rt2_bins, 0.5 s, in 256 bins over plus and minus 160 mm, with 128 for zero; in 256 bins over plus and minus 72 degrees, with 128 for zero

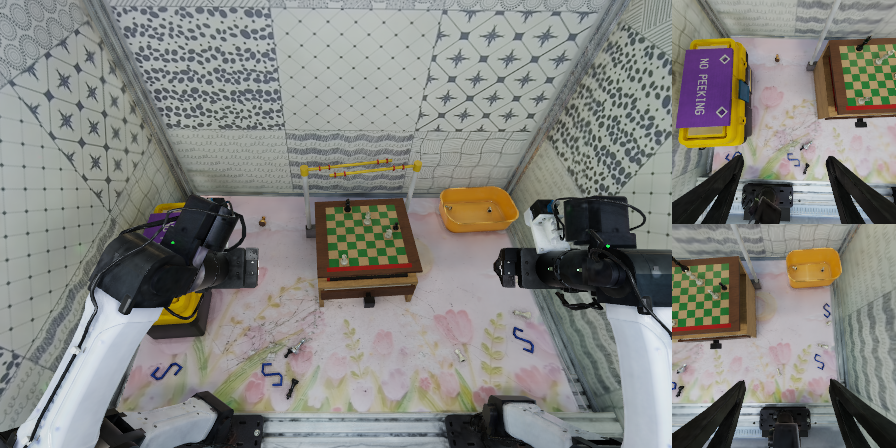R 228 -307 349, 54 0 -84, 0 -100 0, 84. L 227 245 352, 56 0 -83, 0 -100 0, 84. Camera -99 49 879, 63 -1 -78, 0 -100 1

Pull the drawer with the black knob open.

0 128 128 128 128 128 128 0 134 43 81 123 119 135 44
